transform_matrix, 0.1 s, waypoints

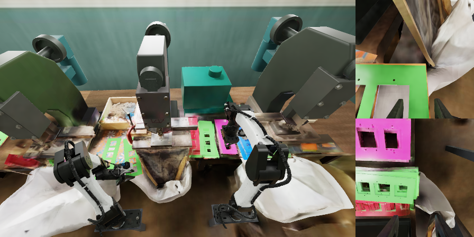R 315 -287 197, -2 0 -100, -100 1 2, 43. L 226 262 15, 17 -79 -59, -97 -25 6, 36. Camera -88 8 873, 66 -4 -75, -5 -100 0
right matrix: -0.006 -1.000 -0.021 0.315 -1.000 0.006 0.001 -0.287 -0.001 0.021 -1.000 0.197; gripper: 0.043
left matrix: 0.193 -0.966 0.171 0.226 -0.555 -0.251 -0.793 0.262 0.809 0.058 -0.585 0.015; gripper: 0.036

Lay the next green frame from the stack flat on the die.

right matrix: -0.076 -0.997 0.021 0.328 -0.997 0.076 0.009 -0.238 -0.010 -0.021 -1.000 0.157; gripper: 0.044
left matrix: 0.284 -0.912 0.296 0.218 -0.513 -0.405 -0.757 0.303 0.810 0.063 -0.583 0.065
